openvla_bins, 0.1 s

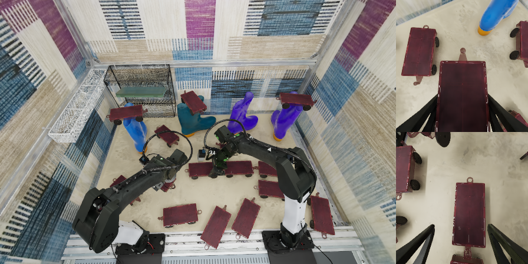R 56 171 876, -56 60 57, -11 -74 67, 92. L -191 201 828, -43 22 87, 55 -70 45, 75. Camera 879, -2 -63 -78

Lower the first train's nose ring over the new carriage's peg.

124 129 128 128 128 128 255 129 127 131 127 141 148 176
